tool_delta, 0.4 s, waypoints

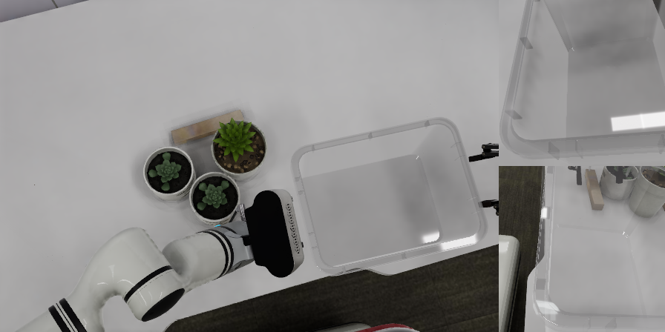R 342 868 189, -57 82 6, -20 -21 96, 62. L 56 890 128, 49 82 29, 23 20 -95, 63. Camera 986, 0 97 24, 100 0 0

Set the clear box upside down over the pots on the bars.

R497498525500500500501 L502501511500501500501
